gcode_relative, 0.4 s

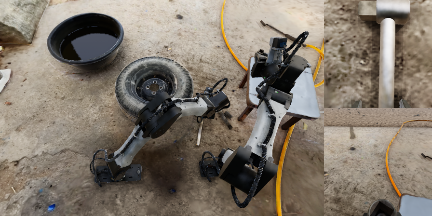R 336 -352 356, 98 -3 -18, -3 -100 2, 22. L 298 -189 14, 50 -12 -86, -26 -96 -1, 36. Camera -181 39 879, 50 -2 -86, -5 -100 -1

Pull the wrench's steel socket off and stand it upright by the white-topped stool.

T1 G91 G1 X32.3 Y34.0 Z-79.5 A0.1 B3.4 C0.3 S0.0
T2 G91 G1 X6.2 Y18.0 Z77.9 A-7.0 B3.3 C-7.8 S36.0
